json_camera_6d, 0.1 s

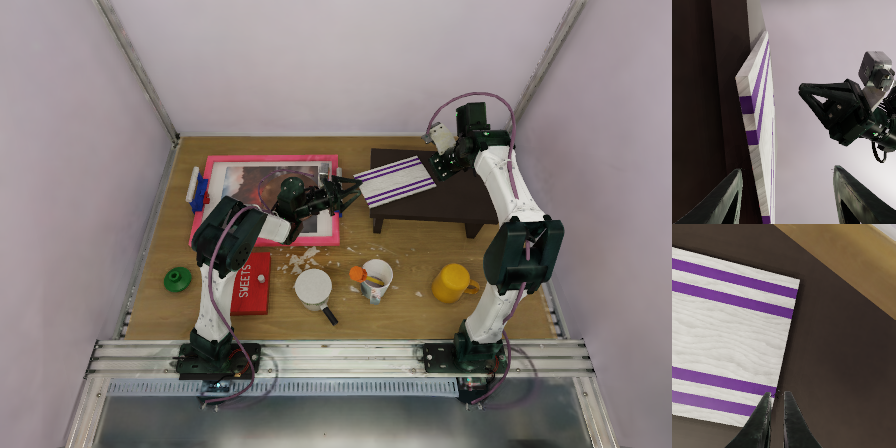R 265 -153 965, -20 3 98, 84 -52 19, 0. L 56 -96 978, 94 -31 15, -2 -47 -88, 40. Camera 950, 0 -51 -86
{"right": {"position": [0.265, -0.153, 0.965], "rotation": [-0.512, -0.856, -0.079, 0.835, -0.517, 0.188], "gripper": 0.000}, "left": {"position": [0.056, -0.096, 0.978], "rotation": [-0.346, -0.825, 0.447, -0.020, -0.470, -0.883], "gripper": 0.040}}

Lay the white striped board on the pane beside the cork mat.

{"right": {"position": [0.266, -0.171, 0.964], "rotation": [-0.511, -0.848, -0.140, 0.836, -0.528, 0.151], "gripper": 0.000}, "left": {"position": [0.060, -0.089, 0.991], "rotation": [-0.354, -0.806, 0.475, -0.004, -0.506, -0.862], "gripper": 0.039}}
